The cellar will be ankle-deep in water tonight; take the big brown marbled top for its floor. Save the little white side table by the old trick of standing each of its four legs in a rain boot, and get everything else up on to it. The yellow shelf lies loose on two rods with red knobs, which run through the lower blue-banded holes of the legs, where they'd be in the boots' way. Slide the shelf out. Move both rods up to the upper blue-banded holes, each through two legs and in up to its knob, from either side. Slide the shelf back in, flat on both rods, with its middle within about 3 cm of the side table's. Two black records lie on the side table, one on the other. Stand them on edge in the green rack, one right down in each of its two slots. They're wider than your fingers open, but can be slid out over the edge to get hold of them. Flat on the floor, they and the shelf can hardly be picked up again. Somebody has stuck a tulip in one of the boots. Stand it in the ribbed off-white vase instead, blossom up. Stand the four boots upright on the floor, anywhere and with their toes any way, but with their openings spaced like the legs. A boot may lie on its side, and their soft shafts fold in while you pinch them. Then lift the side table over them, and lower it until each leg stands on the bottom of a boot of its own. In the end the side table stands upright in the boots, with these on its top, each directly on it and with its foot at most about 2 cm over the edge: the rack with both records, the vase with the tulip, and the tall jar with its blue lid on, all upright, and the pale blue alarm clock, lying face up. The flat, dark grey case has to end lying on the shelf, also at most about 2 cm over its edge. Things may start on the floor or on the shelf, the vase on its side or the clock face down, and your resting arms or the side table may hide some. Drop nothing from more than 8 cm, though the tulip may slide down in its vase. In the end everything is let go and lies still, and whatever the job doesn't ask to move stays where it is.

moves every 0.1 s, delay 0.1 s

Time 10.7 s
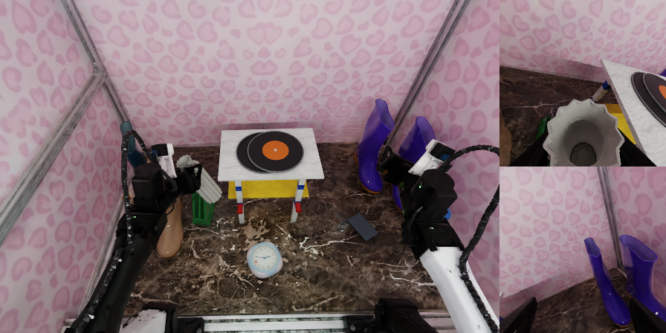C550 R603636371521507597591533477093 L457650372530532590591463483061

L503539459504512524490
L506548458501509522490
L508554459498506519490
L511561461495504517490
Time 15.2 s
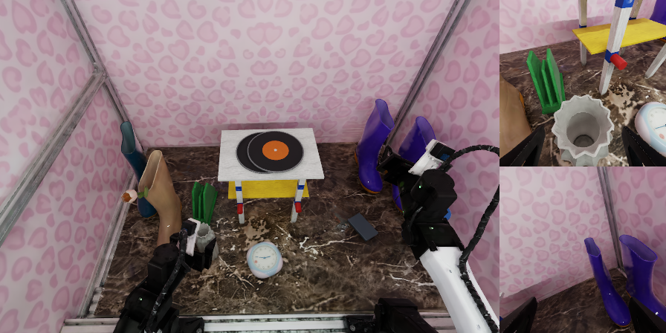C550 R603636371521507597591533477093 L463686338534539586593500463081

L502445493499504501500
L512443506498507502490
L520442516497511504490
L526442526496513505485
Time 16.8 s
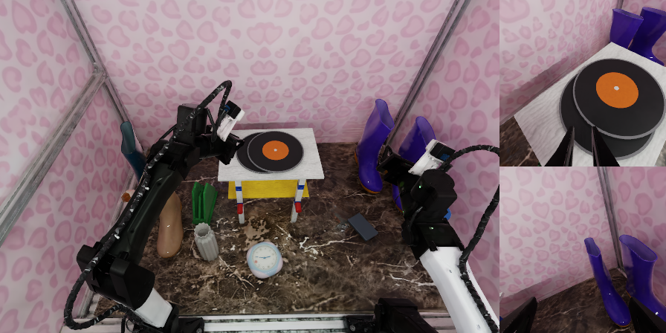C550 R603636371521507597591533477093 L494636388561551561570502429017

L525520553498514500493
L519518544499511500491
L515514537500508499495
L507507519500505499500
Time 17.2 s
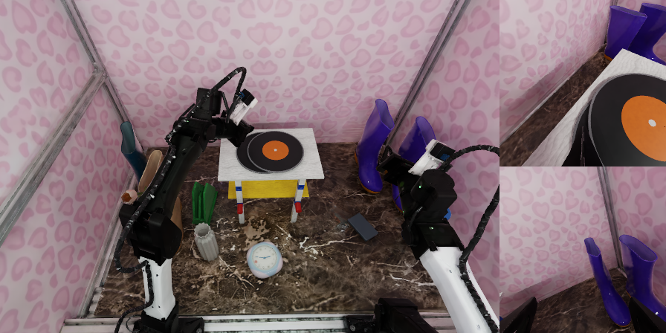C550 R603636371521507597591533477093 L502642406567553553562500422000

L503501508501504499500
L500498501501503499500
L499497502
L499498502
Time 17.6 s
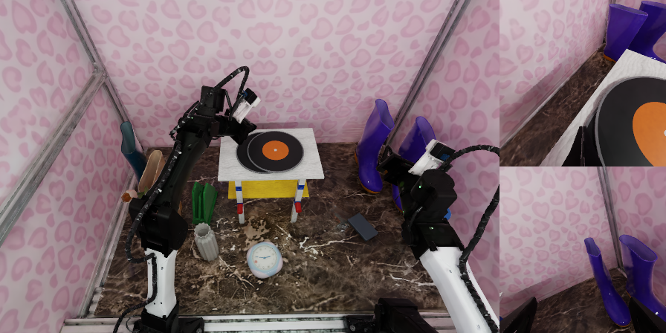C550 R603636371521507597591533477093 L504644409568553551560500420000

L498498503
L498498503
L500499502
L501502502
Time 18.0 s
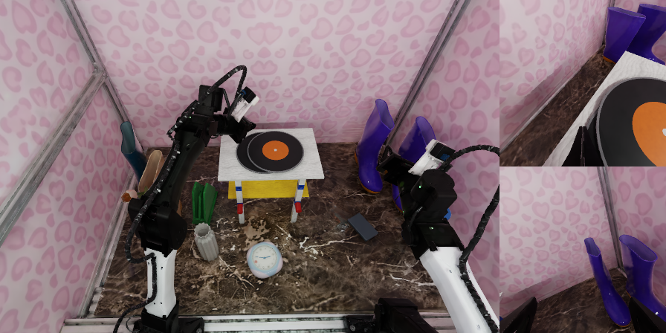C550 R603636371521507597591533477093 L503642409569551551559501419000

L501505501
L501504501
L500502500
hold
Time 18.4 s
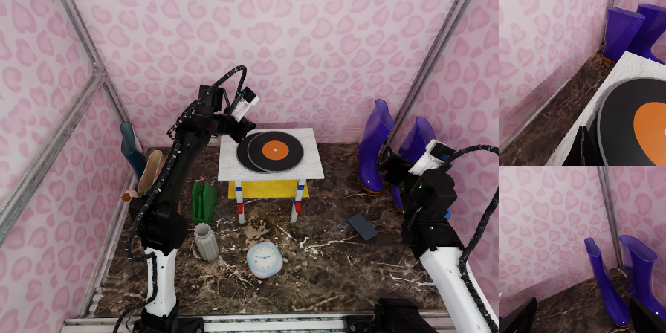C550 R603636371521507597591533477093 L503643409569551551559501419000

hold
L501504500
L502507501501500500500
L502510500
L502509499
L502500497503499499500
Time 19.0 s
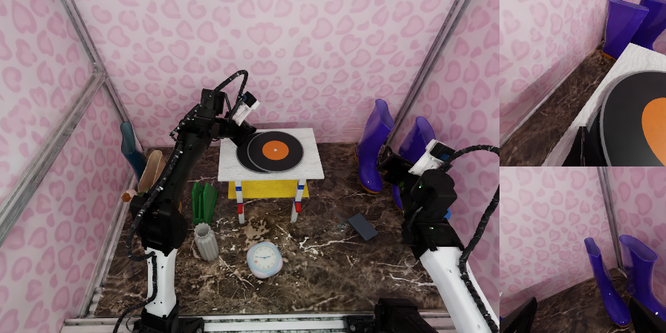C550 R603636371521507597591533477093 L504648410569553549559499419000

L500500496
L502501493
L503501491
L506501488
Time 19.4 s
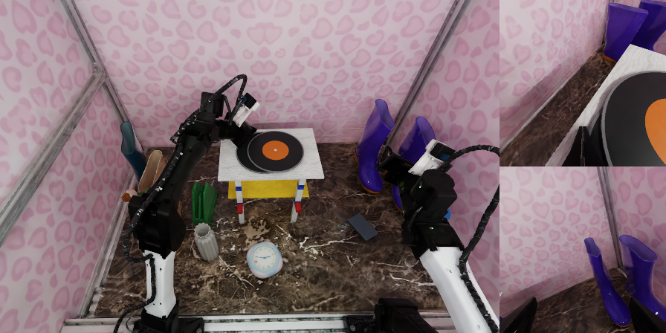C550 R603636371521507597591533477093 L504648410570550551558501419000

L509501484498498501500
L513501480497498501500
L514501478497498501500
L515501477497498501500
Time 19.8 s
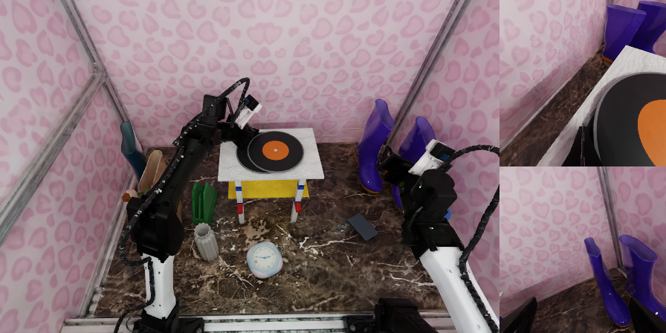C550 R603636371521507597591533477093 L506648408570549552559502419000

L514502478497498501500
L514502478497498501500
L514502478497498501500
L513502477497498501500
